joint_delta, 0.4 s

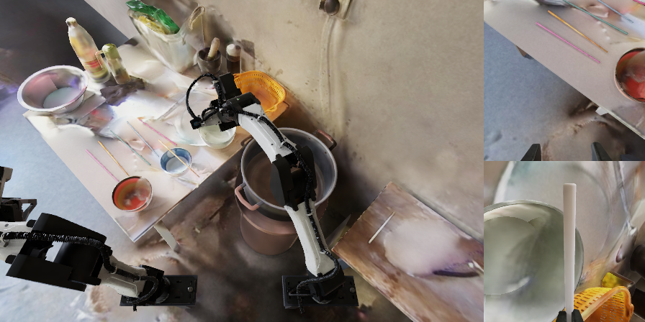R joints 29 141 134 -46 -4 -88, 538 84 136, 50 36 -79, 71 35 61, 4. L joints 81 97 96 -84 44 84, 165 522 252, 70 -5 -71, -8 -100 -1, 34. Camera -90 10 877, 52 -1 -86, 0 -100 2

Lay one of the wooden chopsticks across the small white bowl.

R503513498510493501496 L500500500500500500501
